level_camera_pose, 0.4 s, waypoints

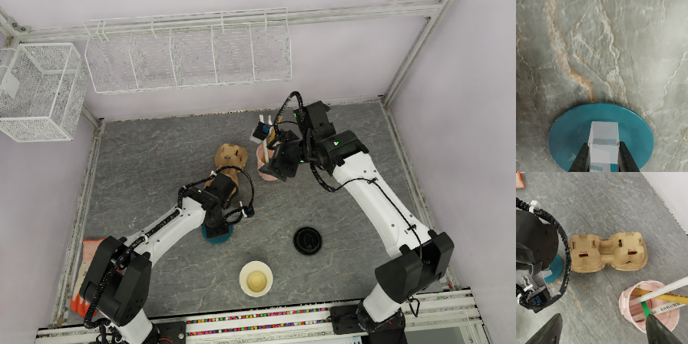R 11 645 351, -68 69 23, 31 -1 95, 69. L -133 862 227, 7 100 2, 25 0 -97, 22. Camera 895, -2 90 43, 100 2 0
R503661338432569523531499595069 L467715307507600502525500403022

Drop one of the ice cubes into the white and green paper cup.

R503661338432570523531499595071 L469705304507600502524500403017
